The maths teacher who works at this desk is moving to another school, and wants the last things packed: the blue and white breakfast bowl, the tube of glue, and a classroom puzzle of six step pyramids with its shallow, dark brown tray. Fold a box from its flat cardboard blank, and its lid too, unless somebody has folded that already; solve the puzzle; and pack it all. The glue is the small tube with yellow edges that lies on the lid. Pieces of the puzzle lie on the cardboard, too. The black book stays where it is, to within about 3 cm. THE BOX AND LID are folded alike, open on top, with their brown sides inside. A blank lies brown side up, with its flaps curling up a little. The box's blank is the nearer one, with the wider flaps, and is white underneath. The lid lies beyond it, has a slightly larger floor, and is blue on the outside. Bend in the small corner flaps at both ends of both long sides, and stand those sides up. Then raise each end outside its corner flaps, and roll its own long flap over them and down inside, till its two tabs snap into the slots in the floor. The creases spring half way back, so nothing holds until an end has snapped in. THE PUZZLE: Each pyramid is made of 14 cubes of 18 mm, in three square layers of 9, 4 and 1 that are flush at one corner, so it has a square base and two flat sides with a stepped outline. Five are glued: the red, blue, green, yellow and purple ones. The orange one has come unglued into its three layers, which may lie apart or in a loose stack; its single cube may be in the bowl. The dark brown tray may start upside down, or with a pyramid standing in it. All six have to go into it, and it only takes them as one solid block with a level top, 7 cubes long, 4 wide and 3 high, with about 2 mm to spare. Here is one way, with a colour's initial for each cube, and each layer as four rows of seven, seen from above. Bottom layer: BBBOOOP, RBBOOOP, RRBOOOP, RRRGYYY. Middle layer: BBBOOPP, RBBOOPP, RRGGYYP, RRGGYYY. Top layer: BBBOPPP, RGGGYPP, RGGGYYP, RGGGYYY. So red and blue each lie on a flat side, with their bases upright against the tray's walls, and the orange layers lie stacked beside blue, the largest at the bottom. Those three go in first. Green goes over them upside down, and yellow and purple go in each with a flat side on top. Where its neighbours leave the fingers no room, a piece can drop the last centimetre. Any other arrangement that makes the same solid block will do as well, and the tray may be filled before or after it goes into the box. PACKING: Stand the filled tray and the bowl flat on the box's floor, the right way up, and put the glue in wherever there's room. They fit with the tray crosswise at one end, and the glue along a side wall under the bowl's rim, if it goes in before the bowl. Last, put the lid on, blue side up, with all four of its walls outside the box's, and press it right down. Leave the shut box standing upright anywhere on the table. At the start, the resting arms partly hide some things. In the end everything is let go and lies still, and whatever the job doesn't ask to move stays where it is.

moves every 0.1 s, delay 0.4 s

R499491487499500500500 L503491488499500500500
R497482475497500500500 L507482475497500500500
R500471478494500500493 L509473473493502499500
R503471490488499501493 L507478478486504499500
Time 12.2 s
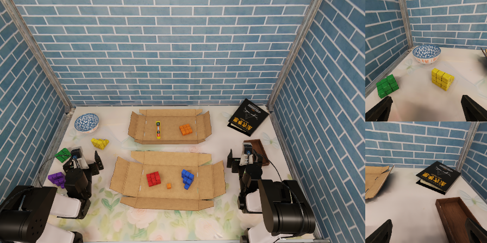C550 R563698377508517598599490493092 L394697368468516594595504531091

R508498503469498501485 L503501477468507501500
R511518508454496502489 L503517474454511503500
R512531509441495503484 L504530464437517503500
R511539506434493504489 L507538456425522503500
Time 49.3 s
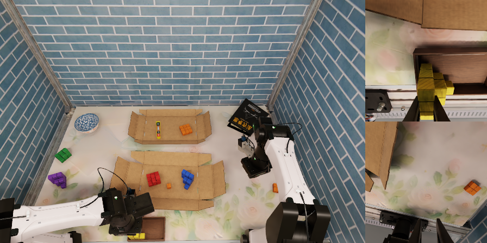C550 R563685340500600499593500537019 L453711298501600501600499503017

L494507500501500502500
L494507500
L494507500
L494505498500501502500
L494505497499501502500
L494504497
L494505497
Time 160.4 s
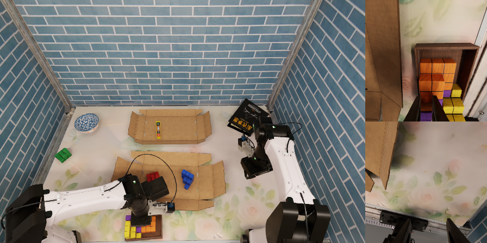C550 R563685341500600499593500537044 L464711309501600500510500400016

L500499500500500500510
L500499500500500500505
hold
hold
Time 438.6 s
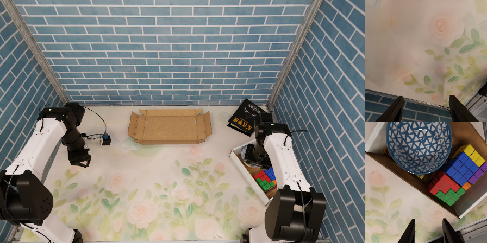C550 R565690355514598511596489475034 L404685354499600499537500407060

R434517543501443487500
R434518542501442487500
R433517542501441487500
R432517541501440487500
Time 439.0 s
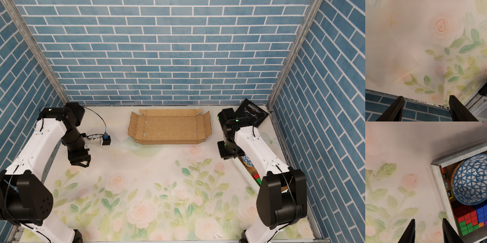C550 R543694370515596522594479526034 L404685354499600499537500407060

R430518540501439487500
R429520538500439487500
R429522535499438487500
R445531527498450489500
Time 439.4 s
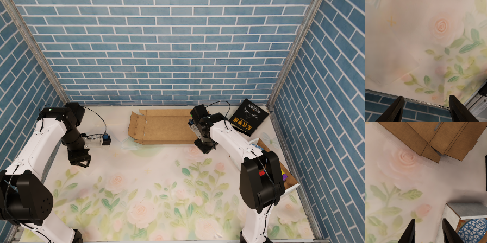C550 R521697383511594533565468569034 L404685354499600499537500407060

R461540518498461492500
R480536505497474495500
R488525500497482497500
R495517495496489499500
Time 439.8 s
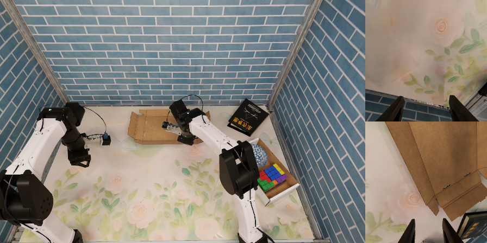C550 R500701397503591541518460590034 L404685354499600499537500407060

R501517491493493499500
R501518489493494499500
R500518489493494499500
R498518489493494499500
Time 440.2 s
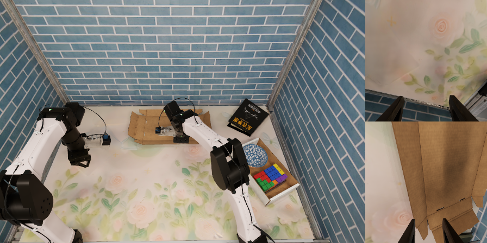C550 R496706400501591542503458591034 L404685354499600499537500407060

R499518489493494499500
R498518489493494499500
R498517490494494499500
R498517490494494499500
R499517490494494499500
R499517490494494499500
R499517490494494499500
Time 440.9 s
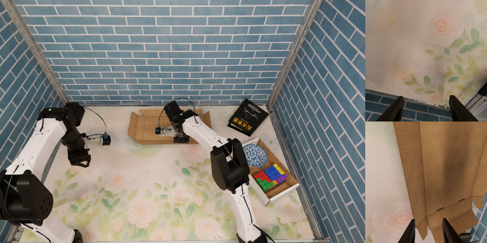C550 R497706400501591541502459591034 L404685354499600499537500407060

R499517490494494499500
R499517490494494499500
R498515492494494499500
R498511494496496500500
R498508497497497500500
R499506497
R500505498
R500505498
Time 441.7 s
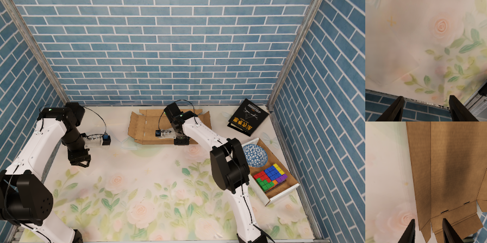C550 R496709398500593538499462593034 L404685354499600499537500407060

R500505498
R500505498
R500505498
R500505498
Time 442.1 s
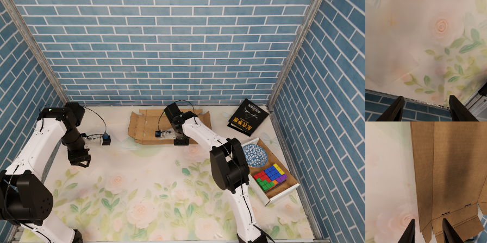C550 R496709398499593537497463593034 L404685354499600499537500407060

R500505498
R501503499
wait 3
R498509501
R496518503500500501500
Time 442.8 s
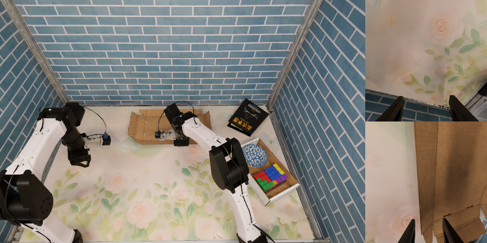C550 R496710397499593536497464593034 L404685354499600499537500407060

R497526504499501500500
R498528504
R498523505
R499518506501501501500
R498508509502501502494
R498502510503501502494
R498498510503501502490
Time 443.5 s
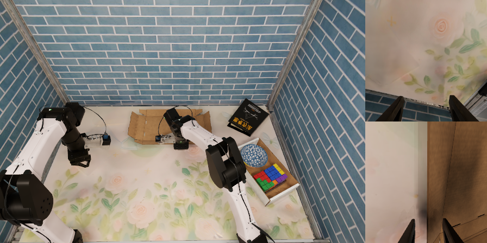C550 R496720397501595532496468595034 L404685354499600499537500407060

R497497509503501502493
R497495510503500502490
R496493511503500502493
R497493510502500502493
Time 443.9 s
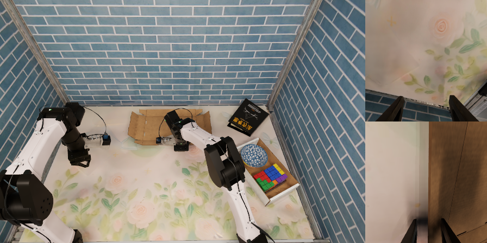C550 R496722398500594533497467594027 L404685354499600499537500407060

R498493508
R499493506500500501494
R501495504
R502494505500501500495
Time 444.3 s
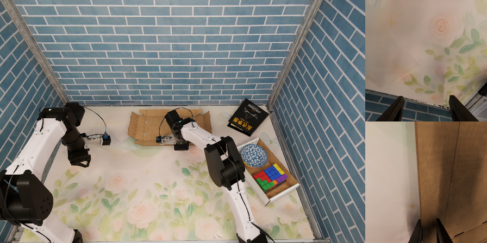C550 R496722399500594534497466594017 L404685354499600499537500407060

R502496505
R503495507500501500495
R504495509500501500495
R503495509500501500504
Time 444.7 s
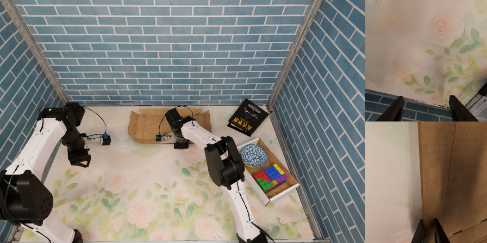C550 R496721401499594534497466594013 L404685354499600499537500407060

R503497508499501499504
R502499504
R502499502
R502500501
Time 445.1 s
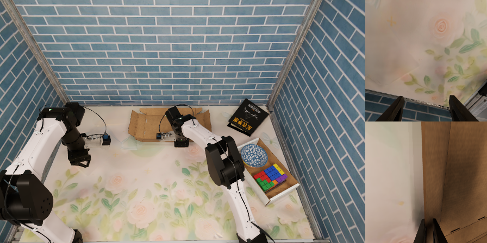C550 R496719403499594535498465594009 L404685354499600499537500407060

R502500501
R502500502
R502499502
R495500480497501500500
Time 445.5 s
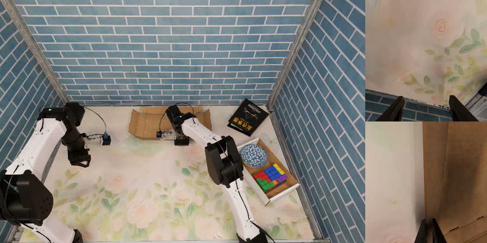C550 R496719404499594535498465594008 L404685354499600499537500407060

R488500458493501500500
R486500443491501499500
R484500432487501499500
R483500431486500499504 L522507518502505499500
R486501431485501500500 L543514536504510499500
R488501430484502500500 L558522548504514499494
R489501428484502499500 L561525551505513498494
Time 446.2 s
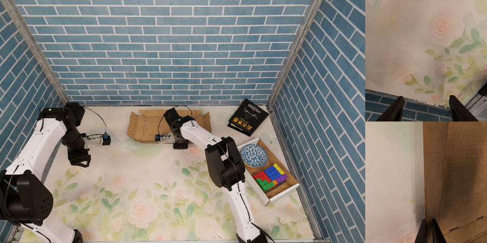C550 R494719396500594533498467594008 L404685354499600499537500407060

R489502427483502499500 L557525549505512498494
R489502426483502499500 L556523547505512498500
R490502426482502499500 L555524544504513498495
R491502425482502499500 L555525540502514499500
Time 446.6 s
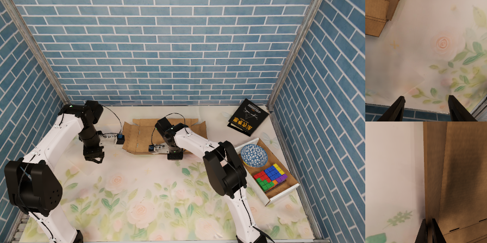C550 R488718379500597526497474597007 L420692364499600498522498402054

R492502424482502498500 L539534528501511499500
R492502423481502498500 L525542516500507500500
R493503425481502498500 L509531505499504500500
R494503428482502498500 L504517505
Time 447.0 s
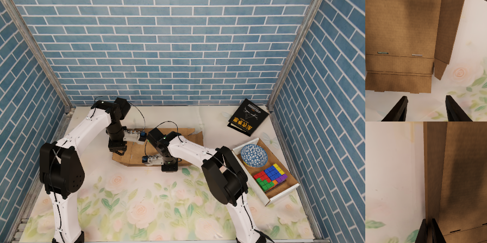C550 R484718363500598518497482598007 L437701378499600500508500400049

R498505442484502498500 L503506507
R500506455486502499500 L503503505
R503506468488502499500 L502503503
R505506472489502498500 L502503503
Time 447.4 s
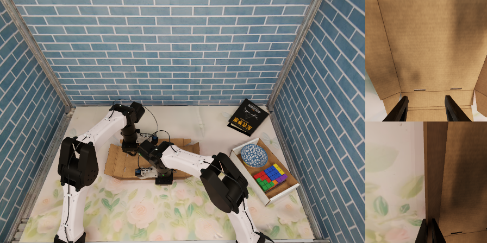C550 R479717347500600510497490599007 L443711381499600498502498400049

R502506476490501498500 L498501503500500500500
R500505480491501499500 L494498502500499500500
R500505480491501499500 L495498502
R500505480491501499500 L495498502
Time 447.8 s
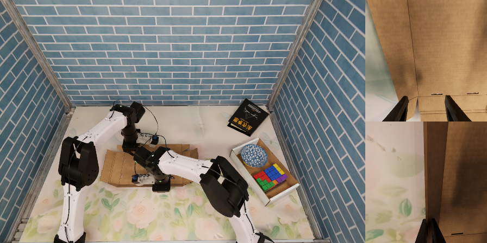C550 R478717342500600508497492600007 L443711381499600499502499400049

R500505480491501499500 L496498502
R500505480491501499500 L497498501
R500505480491501499500 L497498501
R500505480491501499500 L497499501
R500505480491501499500 L497498501
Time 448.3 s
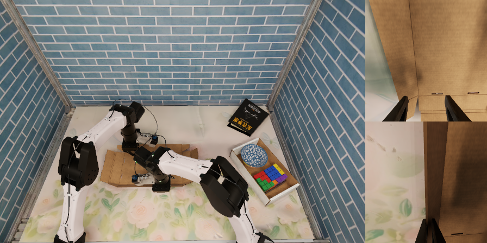C550 R478717342500600508497492600007 L443711381499600499502499400049

R500505480491501499500 L497498501
R500505480491501499500 L497499501
R500505480491501499500 L497498501
R500505480491501499500 L497498501
R500505480491501499500 L497499501
R500505480491501499500 L497499501
R500505480491501499500 L497499501
R500505480491501499500 L497498502
R500505480491501499500 L497498501
R500505480491501499500 L498498501
R500505480491501499500 L499498501
R500505480491501499500 L499498501
R500505480491501499500 L499498501
R500505480491501499500 L499498501
R500505480491501499500 L499498501
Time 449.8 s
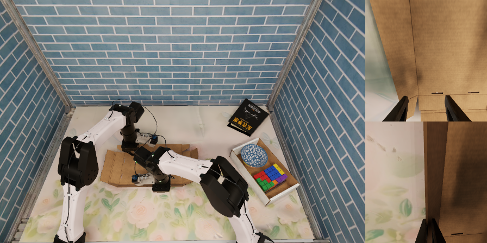C550 R478717342500600508497492600007 L442711381499600499502499400049

R500505480491501499500 L499498501
R500505480491501499500 L499499501
R500505480491501499500 L499499502
R500505480491501499500 L500499502
R500505480491501499500 L500499502
R500502480491501499500 L500499502
R500499480491501499500 L500499502
R500496480491501499500 L500499502
R500494482492501499500 L500499502
R499494485494501499500
R499494489496501499500
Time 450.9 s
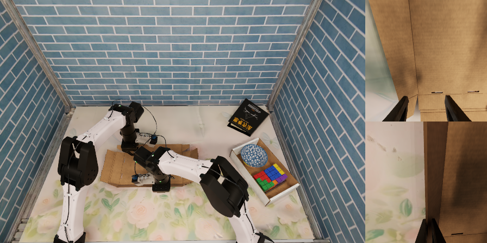C550 R478717342500600506497494600007 L442711381499600499502499400049

R499495492497501499500
R499495493
R499496493
R499496494
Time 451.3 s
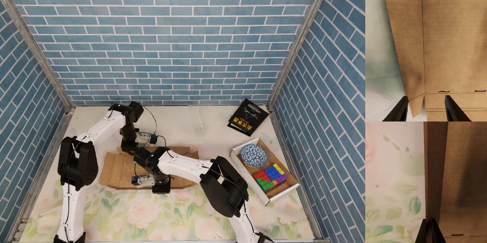C550 R478717339500600502498498600007 L442710382499600499502499400049

R499496494
R499496494
R499496494
R499496494
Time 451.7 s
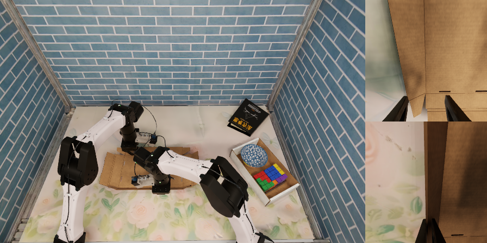C550 R478717339500600501498499600007 L442710382499600499502499400049

R499496495
R500498496
R500499498
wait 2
L505510507
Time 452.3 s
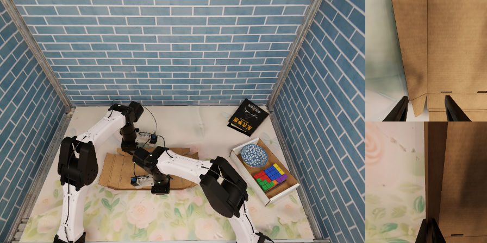C550 R478716337500600500498500600007 L442710382499600499502499400049

L509521515500502500500
L508530512498502501500
L505536504497502501500
L501531498497502501500
L501527496
